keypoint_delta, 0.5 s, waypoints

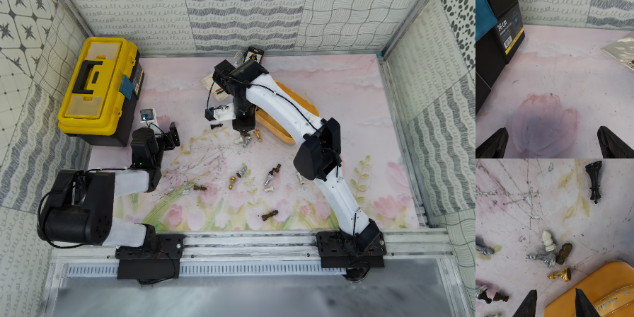R 7 738 400, -1 100 1, -1 -1 100, 35. L -274 762 410, -9 44 89, 100 0 10, 84. Camera 838, -1 93 36, 100 2 0

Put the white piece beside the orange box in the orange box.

R471532486515499494495500501 L500500500
